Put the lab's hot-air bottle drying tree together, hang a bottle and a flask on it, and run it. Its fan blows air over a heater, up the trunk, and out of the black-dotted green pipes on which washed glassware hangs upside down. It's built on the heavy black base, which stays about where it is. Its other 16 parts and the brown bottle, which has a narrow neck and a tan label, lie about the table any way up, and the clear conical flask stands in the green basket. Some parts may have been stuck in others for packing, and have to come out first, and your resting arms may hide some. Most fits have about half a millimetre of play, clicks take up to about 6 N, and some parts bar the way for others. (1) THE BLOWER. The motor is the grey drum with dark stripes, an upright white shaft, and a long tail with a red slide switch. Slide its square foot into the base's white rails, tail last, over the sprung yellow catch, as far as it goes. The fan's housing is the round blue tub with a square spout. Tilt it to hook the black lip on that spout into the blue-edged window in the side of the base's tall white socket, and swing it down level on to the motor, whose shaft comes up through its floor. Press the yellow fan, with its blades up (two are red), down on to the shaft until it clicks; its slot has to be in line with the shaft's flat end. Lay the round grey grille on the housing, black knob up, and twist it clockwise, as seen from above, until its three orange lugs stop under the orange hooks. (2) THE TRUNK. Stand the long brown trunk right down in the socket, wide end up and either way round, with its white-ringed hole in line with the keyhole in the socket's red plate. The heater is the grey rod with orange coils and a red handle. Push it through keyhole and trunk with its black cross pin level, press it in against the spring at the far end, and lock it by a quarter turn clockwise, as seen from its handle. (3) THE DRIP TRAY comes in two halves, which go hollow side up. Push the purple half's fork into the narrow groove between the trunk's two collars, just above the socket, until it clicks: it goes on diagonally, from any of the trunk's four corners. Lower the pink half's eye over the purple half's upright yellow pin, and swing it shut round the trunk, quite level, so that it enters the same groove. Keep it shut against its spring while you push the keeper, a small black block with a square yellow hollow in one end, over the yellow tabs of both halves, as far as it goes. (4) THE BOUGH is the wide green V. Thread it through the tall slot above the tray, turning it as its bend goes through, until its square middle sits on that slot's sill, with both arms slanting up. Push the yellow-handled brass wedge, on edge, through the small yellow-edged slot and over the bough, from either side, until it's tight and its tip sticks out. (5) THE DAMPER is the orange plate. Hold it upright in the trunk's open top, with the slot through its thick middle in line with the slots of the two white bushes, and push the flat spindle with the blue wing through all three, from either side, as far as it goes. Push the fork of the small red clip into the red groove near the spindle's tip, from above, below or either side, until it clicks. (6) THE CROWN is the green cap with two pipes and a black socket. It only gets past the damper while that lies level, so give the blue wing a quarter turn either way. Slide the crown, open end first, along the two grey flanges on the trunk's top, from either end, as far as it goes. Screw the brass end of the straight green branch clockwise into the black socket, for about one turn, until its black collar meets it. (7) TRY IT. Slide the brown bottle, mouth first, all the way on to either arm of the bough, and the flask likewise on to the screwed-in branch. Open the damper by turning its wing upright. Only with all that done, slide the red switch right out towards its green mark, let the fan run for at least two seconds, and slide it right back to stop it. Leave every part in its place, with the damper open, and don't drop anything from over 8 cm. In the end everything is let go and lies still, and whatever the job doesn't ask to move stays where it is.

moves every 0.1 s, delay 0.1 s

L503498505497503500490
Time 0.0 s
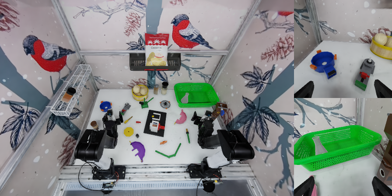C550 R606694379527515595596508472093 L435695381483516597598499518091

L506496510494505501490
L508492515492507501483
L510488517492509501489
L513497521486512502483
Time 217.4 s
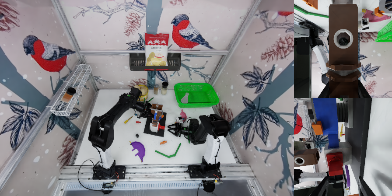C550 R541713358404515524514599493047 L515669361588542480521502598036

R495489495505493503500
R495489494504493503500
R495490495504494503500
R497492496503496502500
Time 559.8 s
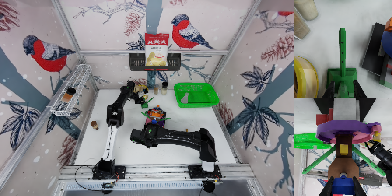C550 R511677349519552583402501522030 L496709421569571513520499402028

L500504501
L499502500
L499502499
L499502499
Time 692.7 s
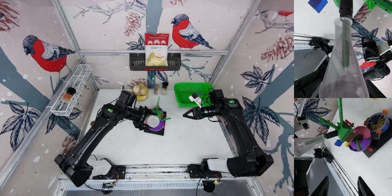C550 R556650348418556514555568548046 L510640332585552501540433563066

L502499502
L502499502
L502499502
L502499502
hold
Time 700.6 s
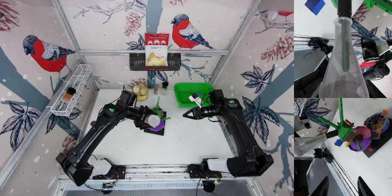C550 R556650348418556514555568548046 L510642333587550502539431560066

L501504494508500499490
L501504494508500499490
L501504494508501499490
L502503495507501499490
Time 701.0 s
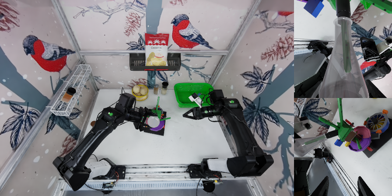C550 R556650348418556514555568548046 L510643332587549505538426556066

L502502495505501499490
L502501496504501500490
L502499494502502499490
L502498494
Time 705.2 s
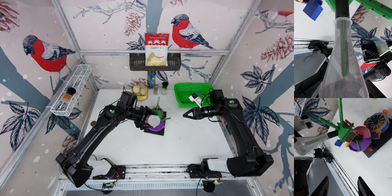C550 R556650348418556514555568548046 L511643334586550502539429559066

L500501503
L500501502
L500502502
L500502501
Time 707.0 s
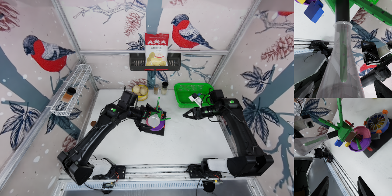C550 R556650348418556514555568548046 L511643335586552502540431560092

L499498498
L499498498
L500498498
L500499498
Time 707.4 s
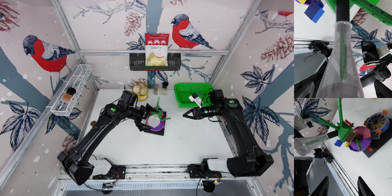C550 R556650348418556514555568548046 L511643335586552502540432561092

hold
hold
L494496499
L488494499
L480490499
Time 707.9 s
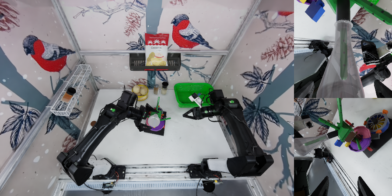C550 R556650348418556514555568548046 L509642336585552503539432562092

L475487497
L469482494
L465480491499504500500
L464491489499499506500
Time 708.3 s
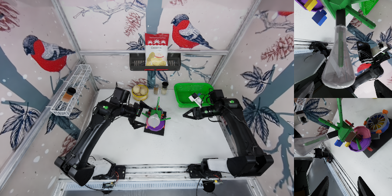C550 R556650348418556515555568548046 L498634337585552509537429561092

L466508486498495512500
L469527489496491517500
L467532495498487520500
L466537504498485523495
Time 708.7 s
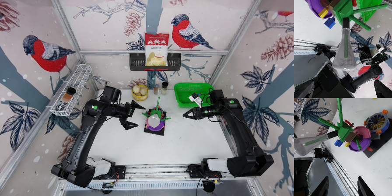C550 R556650348418556515555568548046 L489637334576562516540434564091

L466541511497484524495
L465545518496483525494
L463546520496482525500
L472534515497487519500
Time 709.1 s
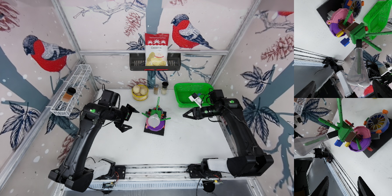C550 R556650348418556515555568548046 L481646337560576524544443570085

L471532516497487518500
L469533518497487519500
L474531515496489517500
L472532518496489518500
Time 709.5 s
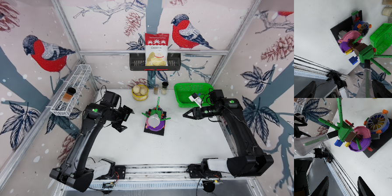C550 R556650348418556514555568548046 L474654341543585530544451575085

L470534521496489520500
L473532519496490517500
L470533520496489518494
L467533521497489520494
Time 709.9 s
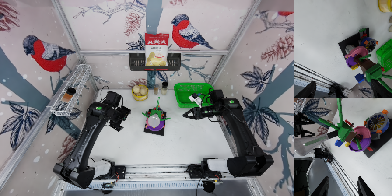C550 R556650348418556515555568548046 L466662346525592531544460580081

L471530518497490518500
L468532519497490519500
L465532520497489520500
L467529517497490518500
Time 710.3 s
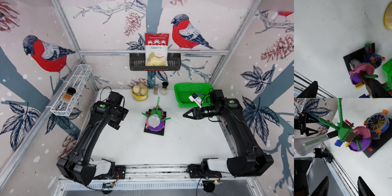C550 R556650348418556515555568548046 L459668350510594531543468584080

L465530517496490519500
L462531517496490521500
L465528515497491519500
L462529514496490520500
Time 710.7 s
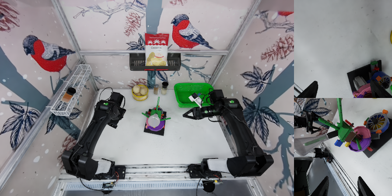C550 R556650348418556515555568548046 L450676355490595529540477589080

L459528513497490521500
L462526511497491519500
L459527510496490520500
L456526510496489521500
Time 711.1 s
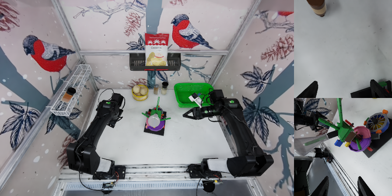C550 R556650348418556515555568548046 L440682359472592527535484592080

L459524508496490520500
L457525505496490521500
L455524503497490521500
L457521502497490520500
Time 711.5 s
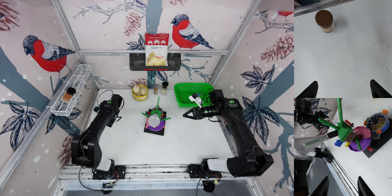C550 R556650348418556515555568548046 L431687362458587523529489595080

L458520500496490519500
L461517500497490518500
L462517497497491517500
L471514496496493514500
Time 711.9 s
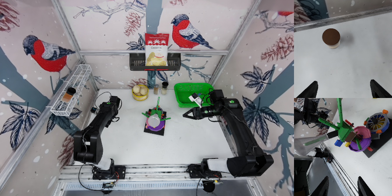C550 R556650348418556514555568548046 L419692363443580518521493598080

L475512495496494512500
L478510495496495511500
L478511492496495510500
L480512491495495510500
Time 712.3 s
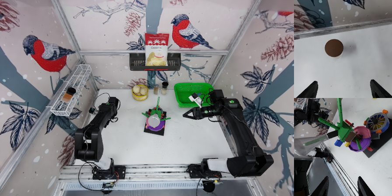C550 R556650348418556514555568548046 L415693364437576517517493598080

L481512492495495509500
L483512492495496508500
L483512491495496508500
L483511491494496508500
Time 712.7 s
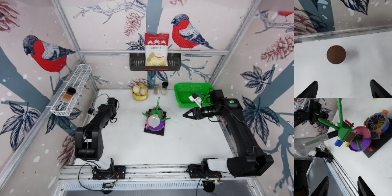C550 R556650348418556514555568548046 L411694363433573515514493599080

L486510492494496507500
L489510492494497506500
L491508492494498505500
L492507492495498505500
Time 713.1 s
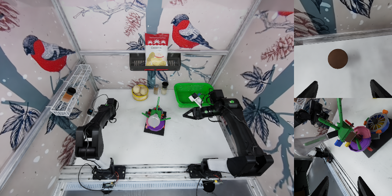C550 R556650348418556514555568548046 L410695364432572514513493599080

L492508492494498504500
L493508491494498504500
L494507492495499503500
L497505493496500503500
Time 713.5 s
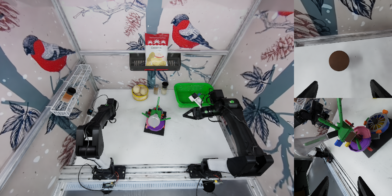C550 R556650348418556514555568548046 L409696362430570511512496599080

L498502496
hold
hold
hold
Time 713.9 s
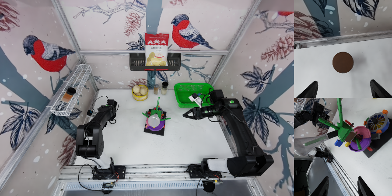C550 R556650348418556515555568548046 L408697361428569510511498599080

hold
L496505500
L491509501
L487513502
L486513505
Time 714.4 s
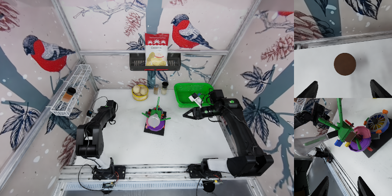C550 R556650348418556514555568548046 L405699360428569508510500599080

L487513507
L488512509502502499500
L489511509502502498500
L491510509503502498500
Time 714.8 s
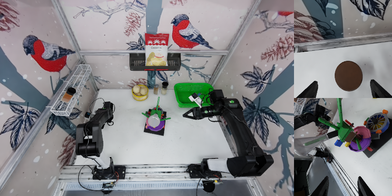C550 R556650348418556514555568548046 L401703360427568507510501600080

L495507508503502498500
L498507508502503498500
L498507508502503497500
L497508507502502497500
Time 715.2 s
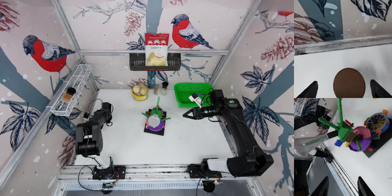C550 R556650348418556514555568548046 L398705361427568507510501599080

L496509507502502497500
L497508507502502497500
L499506507502502497500
L501503507502502497500
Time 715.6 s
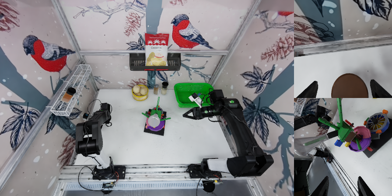C550 R556650348418556514555568548046 L397707361427568507510501599080

L502502506502502497500
L502502506502502497500
L502502505502502498500
L503502505502501498500
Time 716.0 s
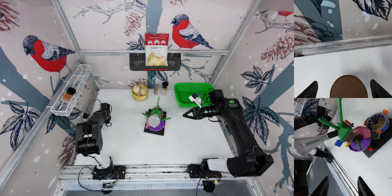C550 R556650348418556515555568548046 L397707362428569508511500599080

L502502504
L502501503
L501500502
hold
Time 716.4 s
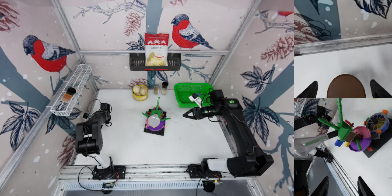C550 R556650348418556514555568548046 L397708362429570509511499599080

hold
hold
L500499501500500500460
L500499501500500500460
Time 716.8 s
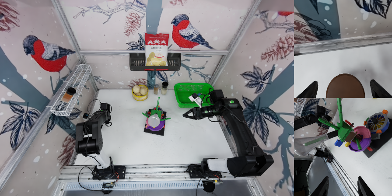C550 R556650348418556514555568548046 L397708362429570509511499599052

L500499501500500500460
L500499501500500500460
L500499501500500500460
L500499501500500500460
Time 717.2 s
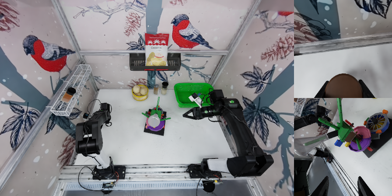C550 R556650348418556514555568548046 L397708362429570509511499599043

hold
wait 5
L501488500
L502478501500500499490
L513473509501504495490
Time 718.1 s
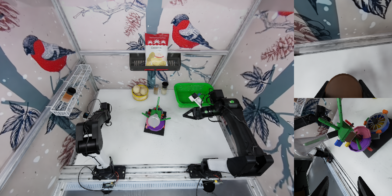C550 R556650348418556514555568548046 L397706363429570509511499599043

L524472515503507492490
L524479510503506492490
L530481510502508490490
L534482509501509487490
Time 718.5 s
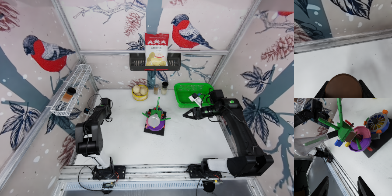C550 R556650348418556514555568548046 L404699369436575516519496598043

L531483509502508488490
L536481509502509487490
L539481506501509485490
L536482505501509486490
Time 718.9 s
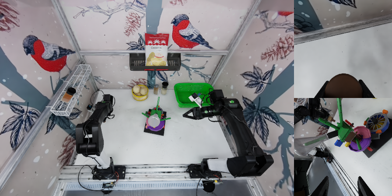C550 R556650348418556514555568548046 L414695374448583522528492596043

L539480503502509485490
L541480500501510485490
L540479500501509485490
L542475500502510484490
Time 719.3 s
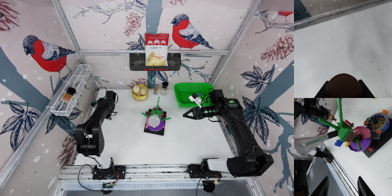C550 R556650348418556514555568548046 L424691376460588526535488593043

L542474498501510484490
L541476496501510485490
L548471494502511483490
L554468492502513481490
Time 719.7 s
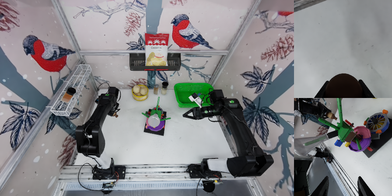C550 R556650348418556514555568548046 L438683378479593530543481588043

L559461492503514479490
L560458491504515478490
L557458489504515478490
L554460487504514479490
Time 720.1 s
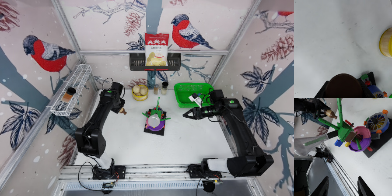C550 R556650348418556514555568548046 L455672378502594535551469580043

L552459486505514480490
L551458486506514481490
L541469487505510485490
L530481488504506489490
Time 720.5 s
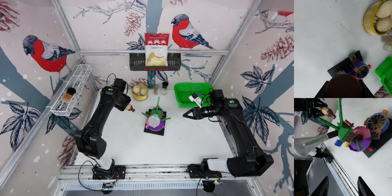C550 R556650348418556514555568548046 L469663376520590538555458572043

L520492490502503493490
L515495492502501495490
L510496495502501496490
L509497496503500496490
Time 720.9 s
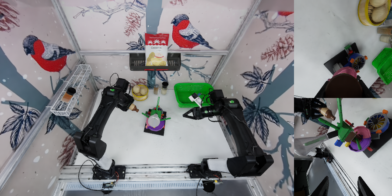C550 R556650348418556514555568548046 L472663374522590536556458571043

L509497496503500496490
L511499496503500496490
L510496497504500497490
L507494498504500497490
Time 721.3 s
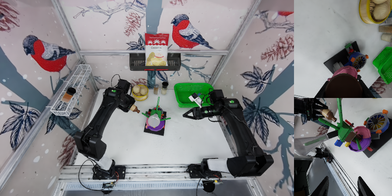C550 R556650348418556514555568548046 L474665373523590536555458572043

L505492498504500497490
L503492499504500497490
L503492498504500497490
L503492498504500497490
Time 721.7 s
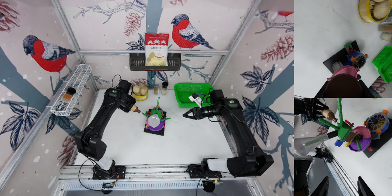C550 R556650348418556514555568548046 L475665374524590536555457571043

L503493498503500497490
L503496499
L503500500
L502502500
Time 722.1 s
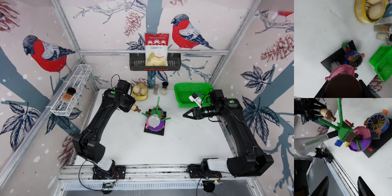C550 R556650348418556514555568548046 L475663373525588540554453570043

hold
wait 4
L502503498
L504504496500499502490
L504503496
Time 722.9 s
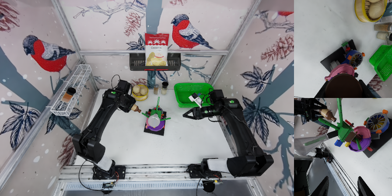C550 R556650348418556514555568548046 L477664372526589538555454570043

L504501497
L502500499502498501490
L500500499502498501490
L501500499
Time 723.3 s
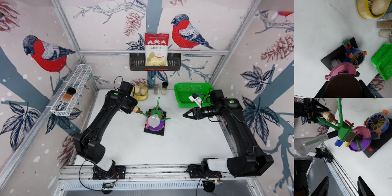C550 R556650348418556514555568548046 L479666371526589537555455570043

L501499500502498501490
L500498500502499501490
L499498500
L497498500
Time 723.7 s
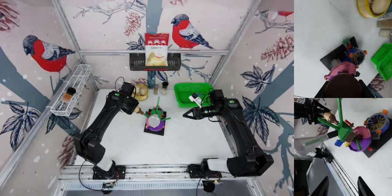C550 R556650348418556514555568548046 L480666371526589538554454570043

L497497500
L497497500
L497496500
L497497500
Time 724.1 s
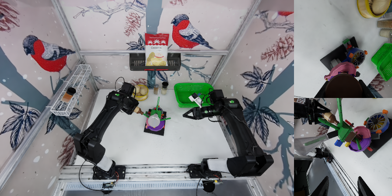C550 R556650348418556514555568548046 L479666371525589538554454570043

L498498500
hold
hold
hold
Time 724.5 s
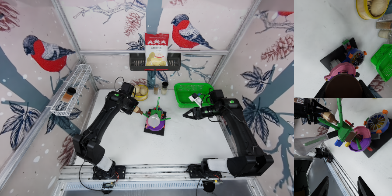C550 R556650348418556514555568548046 L479665371525589539554454570043

hold
L503503500
L507506499
L509508499
L508507499
